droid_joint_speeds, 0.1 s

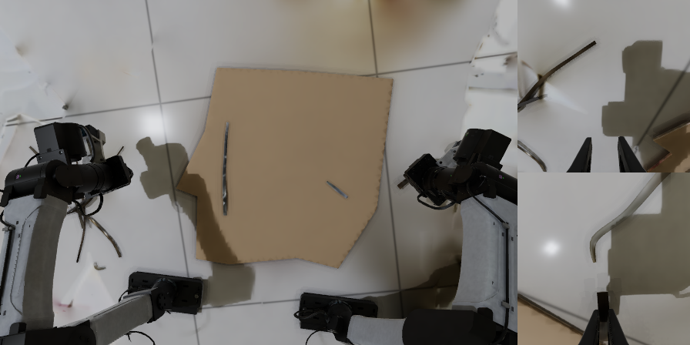R joints -20 123 92 -61 0 20, 373 -364 33, -3 1 -100, -65 -76 1, 9. L joints 19 105 76 -63 0 -8, 303 337 75, -4 -2 -100, 45 -89 0, 27. Camera 397 -13 746, -8 4 -100, 11 -99 -5

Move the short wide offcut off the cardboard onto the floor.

[-0.03, -0.03, -0.04, 0.01, -0.03, -0.03, 1.00, 0.41, 0.06, 0.12, 0.00, -0.02, 0.18, 0.71]
